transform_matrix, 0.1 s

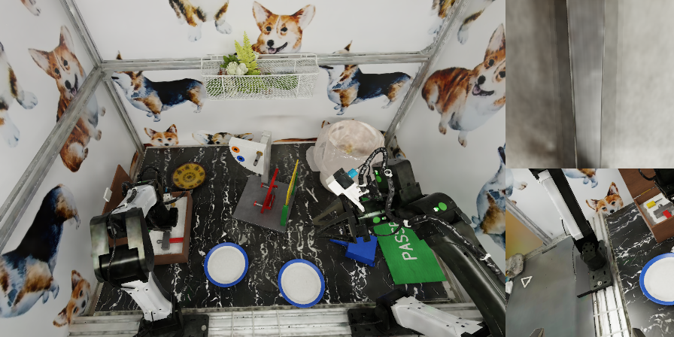R 138 -84 358, -9 95 -31, 86 -8 -50, 47. L 302 366 54, 3 1 -100, 4 -100 -1, 14. Camera -128 69 894, 63 -1 -77, -3 -100 -1
right matrix: 0.503 0.860 -0.088 0.138 0.310 -0.085 0.947 -0.084 0.807 -0.503 -0.309 0.358; gripper: 0.047
left matrix: 0.999 0.038 0.030 0.302 0.038 -0.999 0.009 0.366 0.030 -0.008 -1.000 0.054; gripper: 0.014

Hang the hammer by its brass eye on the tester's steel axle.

right gripper: 0.048
left matrix: 0.999 0.038 0.031 0.302 0.038 -0.999 0.009 0.366 0.032 -0.008 -0.999 0.060; gripper: 0.000
